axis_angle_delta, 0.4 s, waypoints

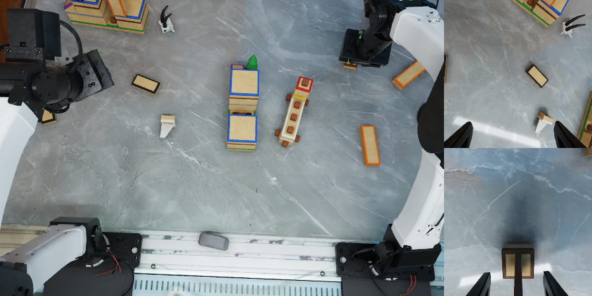R 469 -266 34, 24 -4 -97, -17 -98 0, 49. L 298 307 181, 50 0 -86, 37 -90 22, 81. Camera -30 42 792, 32 0 -95, 4 -100 1

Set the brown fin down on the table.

right position: 0.8 -0.2 -1.9; rotation: -0.50 -0.65 -0.57 0.9; gripper: 5.0
left position: 0.0 0.0 0.0; rotation: 0.57 0.76 -0.30 0.1; gripper: 8.1
